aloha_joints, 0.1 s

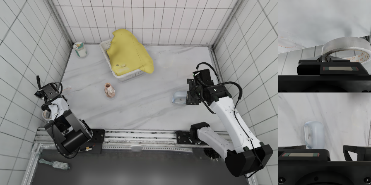R joints 16 48 46 -57 4 105, 213 -256 177, 52 7 -85, 85 -3 52, 85. L joints 42 58 23 -20 -17 -22, 155 507 79, 22 59 -78, -94 35 0, 12. Camera -200 3 887, 49 1 -87, 2 -100 0
[0.726, 1.012, 0.406, -0.348, -0.300, -0.389, 0.13, 0.277, 0.840, 0.811, -0.989, 0.074, 1.837, 0.89]

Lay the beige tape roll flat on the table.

[0.717, 1.003, 0.403, -0.358, -0.304, -0.385, 0.00, 0.277, 0.840, 0.811, -0.989, 0.074, 1.837, 0.90]
